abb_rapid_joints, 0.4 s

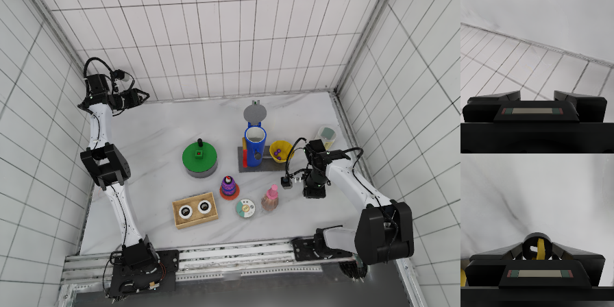R joints 6 74 47 -62 0 -75, 193 -285 68, 0 0 -100, -99 16 0, 39. L joints 14 146 144 -46 45 0, 624 340 175, 63 -57 -53, 28 80 -53, 47. Camera -121 13 933, 50 -2 -86, -7 -100 -2
T_ROB_R: MoveAbsJ [5.9,73.9,46.6,-62.3,0.4,-75.0], vmax, fine, tool0;
T_ROB_R: g_MoveTo 39.4;
T_ROB_L: MoveAbsJ [14.4,145.6,143.6,-46.1,45.0,-0.1], vmax, fine, tool0;
T_ROB_L: g_MoveTo 47.2;

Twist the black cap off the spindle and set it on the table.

T_ROB_R: MoveAbsJ [5.0,76.4,41.3,-53.9,-0.1,-68.7], vmax, fine, tool0;
T_ROB_R: g_MoveTo 33.7;
T_ROB_L: g_MoveTo 46.9;
